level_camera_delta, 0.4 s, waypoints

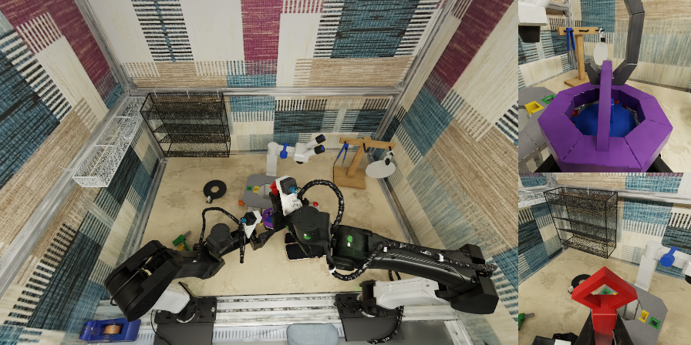R 40 520 340, -45 21 87, 89 2 46, 14. L 30 700 341, 89 2 45, 45 -1 -89, 56. Camera 884, -1 77 63, 100 1 0

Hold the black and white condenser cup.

R500502500499500499486 L501496501502500499493
